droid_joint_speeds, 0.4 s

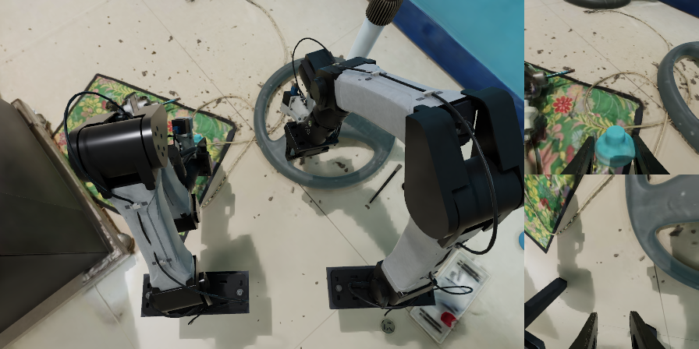R joints 18 113 69 -52 -21 -1, 282 -30 199, -20 31 -93, 27 -89 -36, 30. L joints 11 131 16 82 15 3, 345 201 133, 84 -12 -53, -8 -99 9, 36. Camera 60 64 859, 26 -3 -96, -4 -100 2

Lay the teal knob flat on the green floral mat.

[-0.29, -0.16, -0.41, 0.27, 0.14, 0.19, 0.68, -0.19, 0.19, 0.11, 0.05, -0.57, -0.30, 0.72]
